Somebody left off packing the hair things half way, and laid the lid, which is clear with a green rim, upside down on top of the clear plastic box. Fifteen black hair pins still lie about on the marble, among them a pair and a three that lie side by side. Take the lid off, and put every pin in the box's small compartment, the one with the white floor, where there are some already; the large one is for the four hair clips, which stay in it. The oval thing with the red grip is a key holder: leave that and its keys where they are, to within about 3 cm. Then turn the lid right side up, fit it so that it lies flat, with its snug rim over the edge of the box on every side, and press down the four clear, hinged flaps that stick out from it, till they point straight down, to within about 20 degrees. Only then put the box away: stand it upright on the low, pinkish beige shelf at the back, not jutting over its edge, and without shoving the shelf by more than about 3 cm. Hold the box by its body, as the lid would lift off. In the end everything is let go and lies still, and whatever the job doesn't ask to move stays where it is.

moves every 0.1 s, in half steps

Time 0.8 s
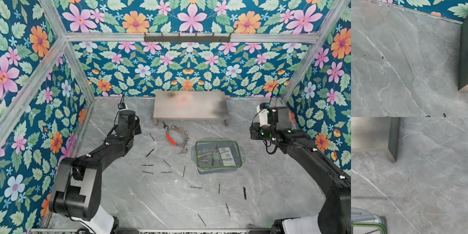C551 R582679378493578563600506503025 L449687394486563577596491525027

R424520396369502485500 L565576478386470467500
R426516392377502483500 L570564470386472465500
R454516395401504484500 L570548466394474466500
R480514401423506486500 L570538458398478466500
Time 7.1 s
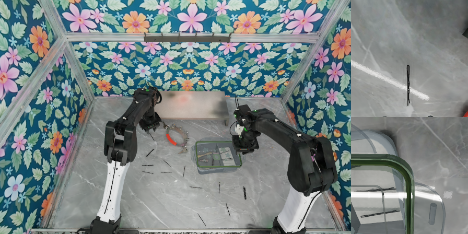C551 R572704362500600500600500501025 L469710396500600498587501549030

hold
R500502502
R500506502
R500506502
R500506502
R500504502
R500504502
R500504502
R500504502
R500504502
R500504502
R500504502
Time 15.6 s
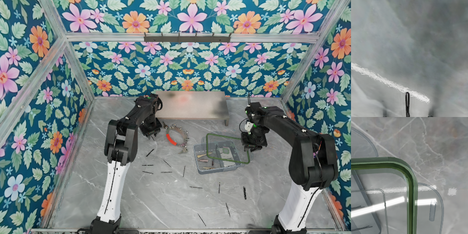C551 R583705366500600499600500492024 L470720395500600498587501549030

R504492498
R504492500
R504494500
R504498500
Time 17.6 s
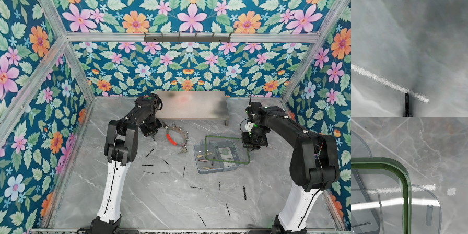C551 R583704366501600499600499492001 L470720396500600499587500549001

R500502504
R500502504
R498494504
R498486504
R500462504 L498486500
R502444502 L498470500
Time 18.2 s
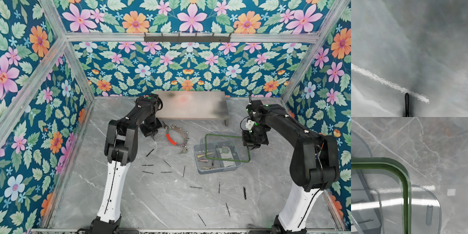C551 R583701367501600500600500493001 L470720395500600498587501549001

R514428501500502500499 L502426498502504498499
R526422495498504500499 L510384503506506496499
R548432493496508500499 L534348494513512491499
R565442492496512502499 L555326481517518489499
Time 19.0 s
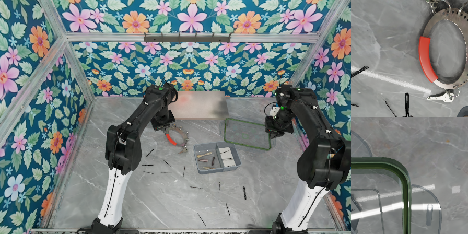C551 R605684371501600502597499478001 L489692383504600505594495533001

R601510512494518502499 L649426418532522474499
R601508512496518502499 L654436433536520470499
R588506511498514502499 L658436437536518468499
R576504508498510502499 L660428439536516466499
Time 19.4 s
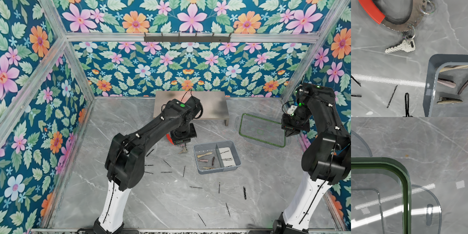C551 R622685374501600501594499467001 L513690366512599512597486518001

R550506505496504504499 L649426446534512468499
R532506504 L635426450530508472499
R512508499 L598432471525502475499
R502508496 L569434490521498477499
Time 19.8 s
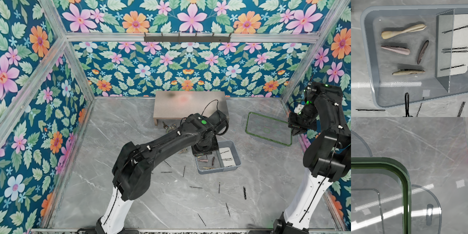C551 R628685375501600501594499466001 L533687353520596517597479507001

R498506496 L541438512519494479499
R498506498 L525442523515494483499
R500506498 L519444525515496483499
R500506500 L517448525513496485499
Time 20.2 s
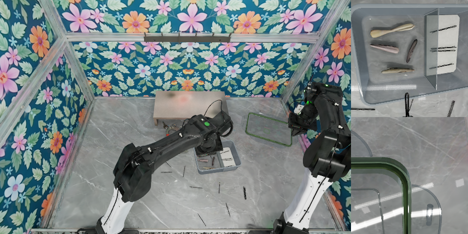C551 R628685374501600500594499466001 L535685353522595520597476509001

R500506500 L513456521511498487499
R500506500 L513456521511498487499
L511460517511498489499
L507468512509500490499
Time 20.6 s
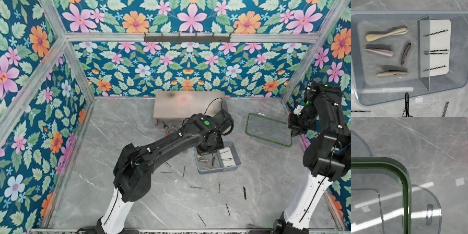C551 R628686374500600499594499466001 L537683354524594523596473508001

L504474508506500492499
L502476504504500494499
L500480502504500494499
L500488500
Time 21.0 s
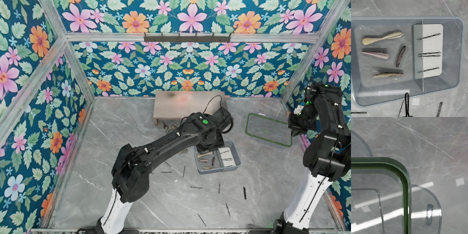C551 R628686374500600499594499466001 L537680355527593525595470508001

hold
L498508498
L498514498
L496514498
L496514498
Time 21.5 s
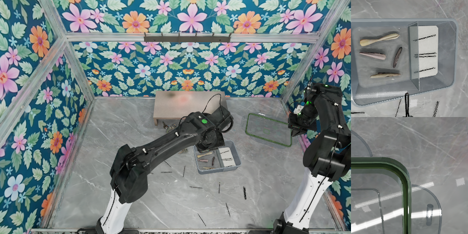C551 R628686374500600499594500466001 L537678355528592526595469508001

L498512498
L500508498
L500506500
L500506500
L500506500
L500506500
L500506500
L500506500
L514514501
L528522504
L570544510498496498499
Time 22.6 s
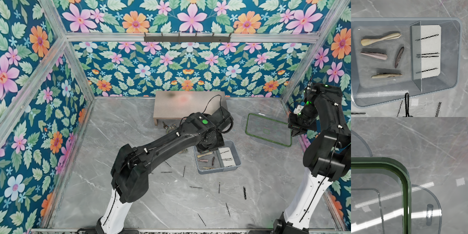C551 R628686374500600499594500466001 L538680356527593526595470508001

L607562520498490496499
L625588519500490492499
L623608517500488492499
L587622519500488494499
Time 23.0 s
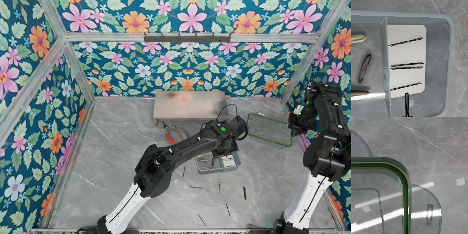C551 R628686374500600499594500466001 L555696358527593525594469512001

L565622528502490492499
L541594524504494492499
L529570520504496494499
L521538513504496494499
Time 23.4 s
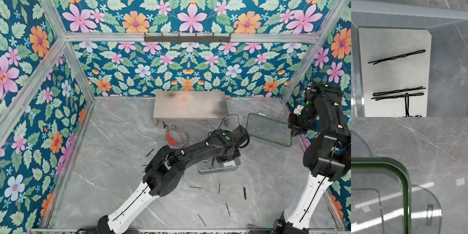C551 R628686374500600499594500466001 L560711361529592526593467514001

L516522509
L508514504502498498514
L504514502502498500513
L500500498500498502510
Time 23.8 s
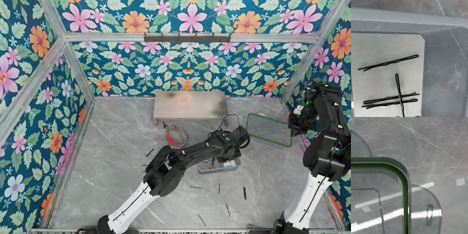C551 R628686374500600499594500466001 L562711362530591527593465514011

L498484496
L488442491
L481404489
L454390491
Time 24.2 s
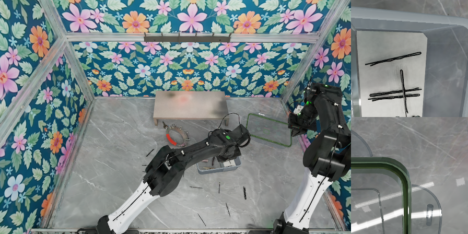C551 R628686374500600499594500466001 L560708361528592526593467515011

L428380496502502498500
L384396503502514502521
L351424518500528508521
L332454527495546516511
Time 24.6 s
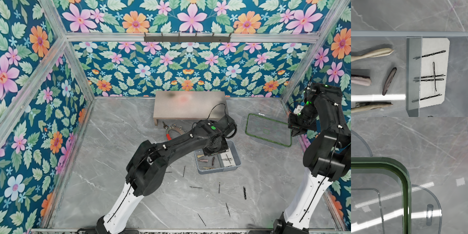C551 R628686374500600499594500466001 L541697363525594524595471512030

L332472525493560522500
L333480513491576526500
L332480500488586529500
L330478494486590529500
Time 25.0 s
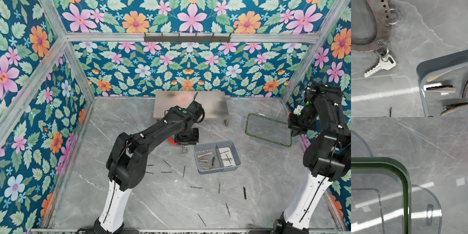C551 R628686374500600499594500466001 L512697371516598514598485487030

L326480492486592531500
L328508488484588531500
L334532487484586529500
L356556488487574523500
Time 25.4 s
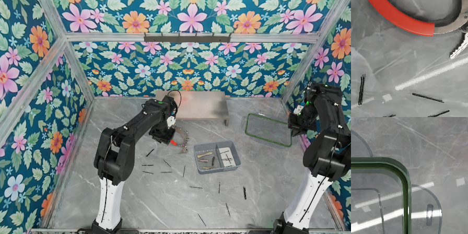C551 R628686374500600499594500466001 L484702373504600501589497454030

L378566493491562518500
L418550501497544510500
L449532509504530504500
L479512511504520500500
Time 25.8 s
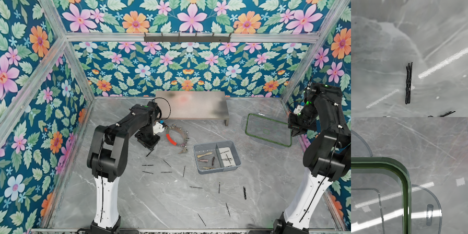C551 R628686374500600499594500466001 L468711373498600498579501439030

L496502504502514498500
L502496498500508498500
L502496494498506498500
L503496490
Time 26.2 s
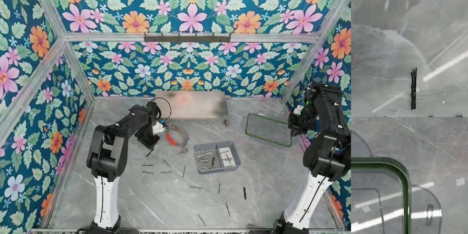C551 R628686374500600499594500466001 L468711375498600500577501436030

L503496490
L503496490
L503494490
L502496492
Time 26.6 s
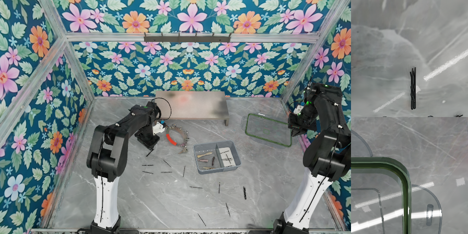C551 R628686374500600499594500466001 L468711374498600500576501435030

L502496494
L502496496
L502496498
L502496500
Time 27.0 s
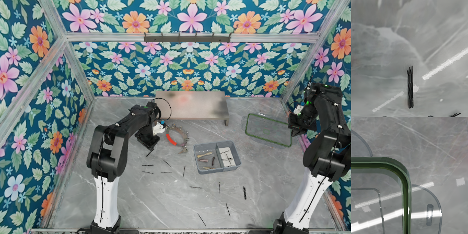C551 R628686374500600499594500466001 L469711374499600499576500435030

L500496502
L500496502
L500496502
L500496502
L500496502
L500496502
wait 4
L500510498
L500522498500498502500
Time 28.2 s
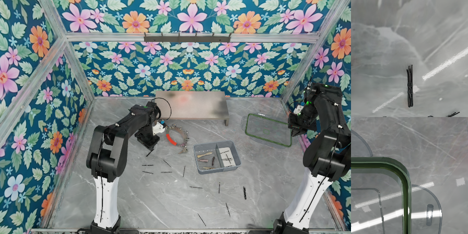C551 R628686374500600499594500466001 L469711373499600498576500435030

L500544494500496502500
L502562498
L502562502
L504554508
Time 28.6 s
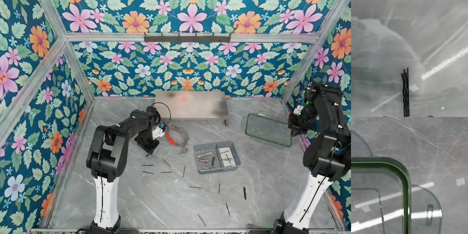C551 R628686374500600499594500466001 L468716371499600498577500436030

L505542510
L504536506
L502534502
L500534498
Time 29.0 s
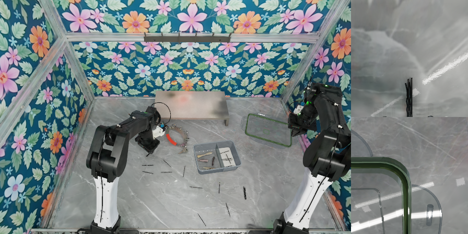C551 R628686374500600499594500466001 L469717373500600501577501436030

L500534496496498504500
L500530496494498504500
L498520496
L498506502
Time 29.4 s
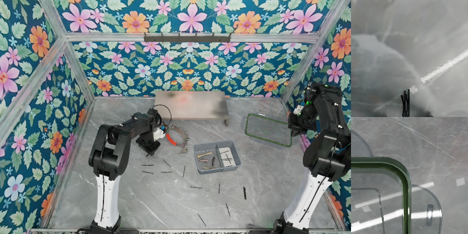C551 R628686374500600499594500466001 L469721372499600499577500436030

L498504502
L498504502
L498504502500500500469
L498504502500500500469
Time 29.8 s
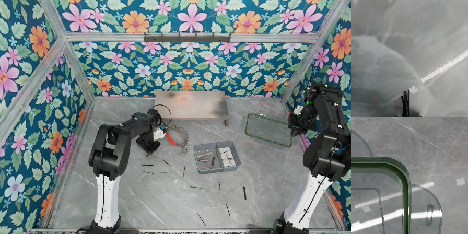C551 R628686374500600499594500466001 L469721373498600499577501437008

L498504500500500500486
L500504500
L500504500
L500504500
L500486500498498500498
L500468498498496500498
L506432498502458496498
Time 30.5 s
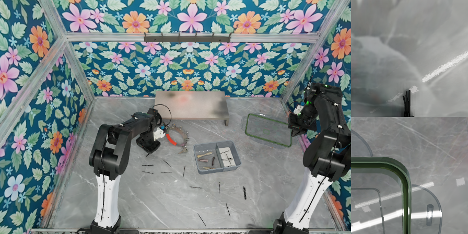C551 R628686374500600499594500466001 L469720373498600499579501438002

L514400499506422492498
L528376500513390491498
L542358498517372489498
L546364497517390489498
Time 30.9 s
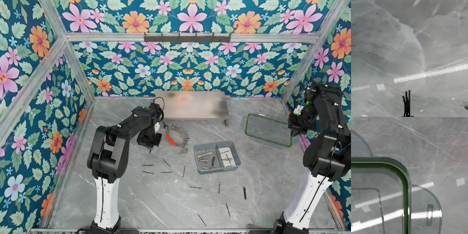C551 R628686374500600499594500466001 L472709373499600501598501481002

L540386494515412489498
L519420489508442492498
L507442490504464494498
L500450494506480496498
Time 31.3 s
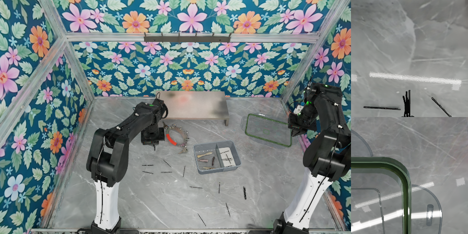C551 R628686374500600499594500466001 L476703372500600502599500510002

L502450498508490496498
L502452500510496497498
L504452500510498497498
L504454502510500495498
